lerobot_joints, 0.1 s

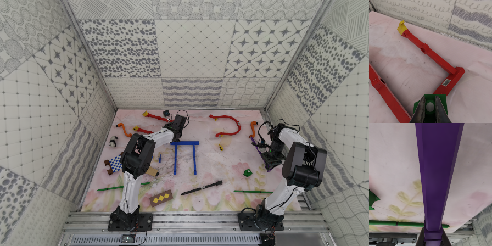R joints -19 104 74 -73 8 -29, 244 -413 61, -29 -5 -96, 19 -98 0, 16. L joints -29 122 85 -11 -42 -38, 512 157 90, 75 34 -57, 43 -90 2, 14. Camera -118 57 881, 64 -1 -77, 0 -100 0
{"right_j1.pos": -18.8, "right_j2.pos": 104.3, "right_j3.pos": 73.6, "right_j4.pos": -73.5, "right_j5.pos": 7.9, "right_j6.pos": -28.9, "right_grip.pos": 17, "left_j1.pos": -28.7, "left_j2.pos": 122.1, "left_j3.pos": 84.9, "left_j4.pos": -11.2, "left_j5.pos": -41.9, "left_j6.pos": -38.0, "left_grip.pos": 15}

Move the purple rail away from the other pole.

{"right_j1.pos": -15.6, "right_j2.pos": 107.0, "right_j3.pos": 75.6, "right_j4.pos": -72.6, "right_j5.pos": 10.3, "right_j6.pos": -34.6, "right_grip.pos": 0, "left_j1.pos": -26.6, "left_j2.pos": 118.3, "left_j3.pos": 79.8, "left_j4.pos": -15.7, "left_j5.pos": -47.5, "left_j6.pos": -45.8, "left_grip.pos": 0}
